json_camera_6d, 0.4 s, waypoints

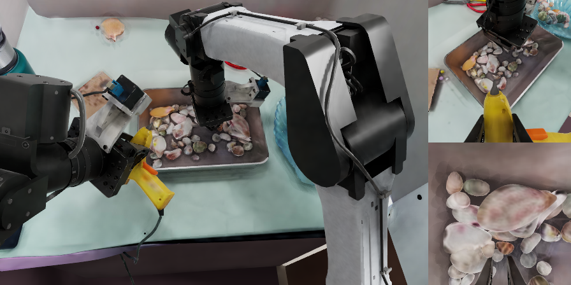R -5 -42 638, 3 47 88, 24 85 -47, 18. L -125 7 476, 40 -13 91, 77 58 -26, 30. Camera 558, 8 -48 -87
{"right": {"position": [-0.005, -0.042, 0.638], "rotation": [0.970, -0.228, 0.086, 0.242, 0.850, -0.468], "gripper": 0.018}, "left": {"position": [-0.125, 0.007, 0.476], "rotation": [0.491, -0.803, -0.338, 0.772, 0.581, -0.257], "gripper": 0.030}}

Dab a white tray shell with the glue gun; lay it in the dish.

{"right": {"position": [-0.001, -0.032, 0.642], "rotation": [0.968, -0.234, 0.086, 0.247, 0.850, -0.466], "gripper": 0.017}, "left": {"position": [-0.125, 0.008, 0.476], "rotation": [0.492, -0.806, -0.330, 0.775, 0.578, -0.254], "gripper": 0.019}}
